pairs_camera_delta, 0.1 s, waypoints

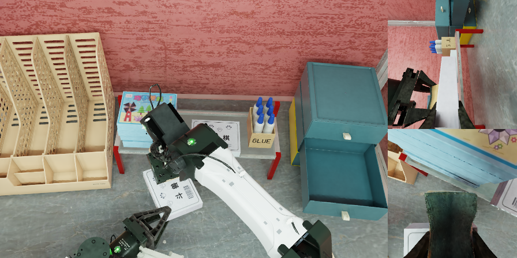R -56 81 847, -22 19 96, 91 -31 27, 47. L -62 184 802, 70 -55 46, -5 60 80, 23. Camera 925, 2 -58 -82

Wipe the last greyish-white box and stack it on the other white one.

R: position x=+12 y=+24 z=-16 rotation rx=-2.3 ry=+0.0 rz=-2.1 grip=-5 | L: position x=-2 y=-9 z=-11 rotation rx=+2.3 ry=+2.0 rz=-0.8 grip=-23
